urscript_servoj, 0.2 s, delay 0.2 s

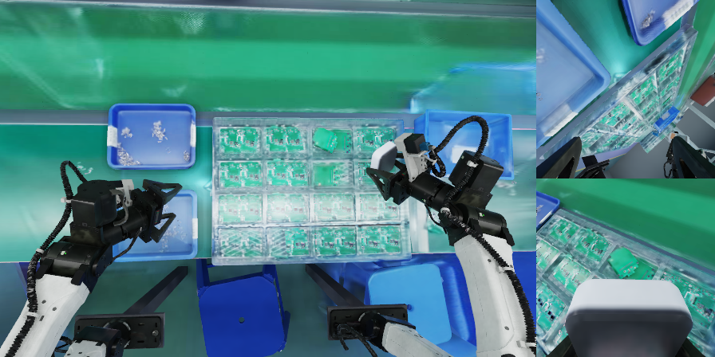R joints -15 93 62 -29 -40 -33, 392 -306 149, 54 52 -66, 54 -82 -19, 63. L joints -10 82 46 -22 31 -80, 312 165 113, 36 -59 -72, 75 -28 60, 82. Camera 295 -2 816, 10 -7 -99, -1 -100 7
servoj([-0.2676, 1.6159, 1.0838, -0.5047, -0.7019, -0.5699]) # right
rq_move(84) # right
servoj([-0.1739, 1.4332, 0.7996, -0.3770, 0.5477, -1.3998]) # left
rq_move(34) # left

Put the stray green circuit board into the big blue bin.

servoj([-0.3636, 1.7128, 1.2695, -0.6940, -0.5152, -0.5639]) # right
rq_move(194) # right
servoj([-0.1778, 1.4306, 0.8749, -0.6125, 0.3758, -1.5390]) # left
